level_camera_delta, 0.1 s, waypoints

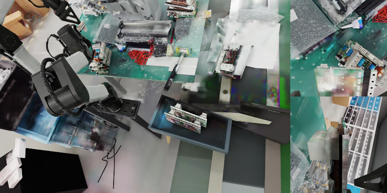R -513 480 589, -54 25 81, -31 -95 8, 7. L -492 440 656, 31 95 -3, 54 -21 -81, 93. Camera 668, -29 87 41, 95 32 0

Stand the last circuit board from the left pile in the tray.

R500500501500501500493 L499499498499501500501
